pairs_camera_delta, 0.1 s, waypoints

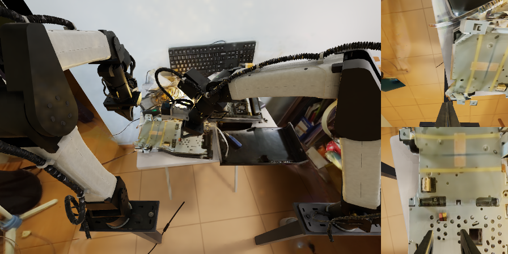R -25 19 568, -46 54 70, 8 -76 64, 31. L -212 -33 550, 0 67 74, 100 0 -1, 1. Camera 525, 0 -65 -76

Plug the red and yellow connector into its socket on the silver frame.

R: position x=-10 y=+5 z=+0 rotation rx=-0.9 ry=-1.6 rz=-0.1 grip=-1 | L: position x=-1 y=-7 z=-11 rotation rx=+0.8 ry=-1.2 rz=-2.0 grip=-1
